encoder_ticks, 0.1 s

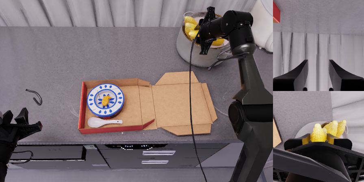R joints 1 122 -129 10 63 95, 558 -255 198, 62 17 -76, 78 -15 61, 37. L joints 8 34 -32 4 27 -4, 232 339 203, 91 16 -39, -17 98 0, 37. Camera -8 -2 711, 52 -2 -85, -3 -100 0
2057,3435,581,2164,2768,3124,37,2135,2437,1680,2094,2357,2000,37

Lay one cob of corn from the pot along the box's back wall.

2119,3408,580,1966,2731,3156,0,2135,2437,1680,2094,2357,2000,36
